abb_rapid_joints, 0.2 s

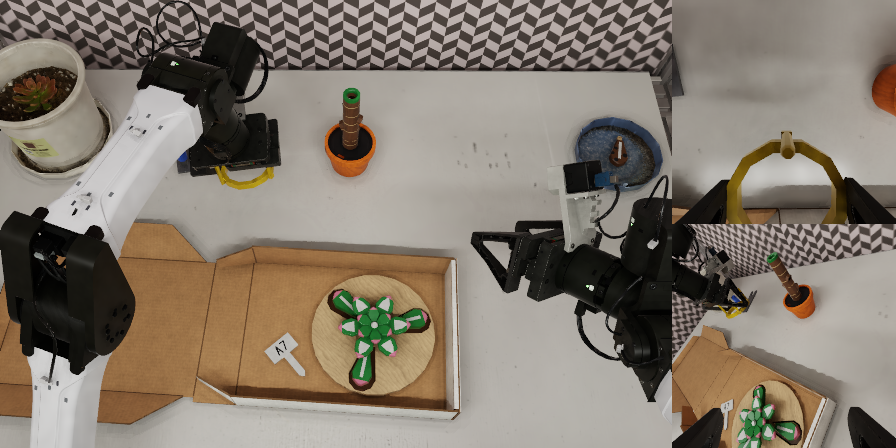R joints 0 63 42 -13 -38 10, 321 -198 200, 64 62 -45, 41 -77 -49, 82. L joints -19 133 126 -67 1 -24, 485 131 102, 24 -11 -97, 6 -99 13, 76. Camera -1 -5 851, 46 1 -89, 1 -100 0
T_ROB_R: MoveAbsJ [0.4,63.0,42.1,-13.4,-38.4,9.9], vmax, fine, tool0;
T_ROB_R: g_MoveTo 81.7;
T_ROB_L: MoveAbsJ [-19.2,132.6,125.7,-67.4,1.0,-24.4], vmax, fine, tool0;
T_ROB_L: g_MoveTo 75.6;

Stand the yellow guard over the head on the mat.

T_ROB_R: MoveAbsJ [5.9,58.0,32.3,7.8,-39.9,30.2], vmax, fine, tool0;
T_ROB_R: g_MoveTo 81.8;
T_ROB_L: MoveAbsJ [-17.9,125.1,123.4,-66.8,13.8,-30.3], vmax, fine, tool0;
T_ROB_L: g_MoveTo 59.9;
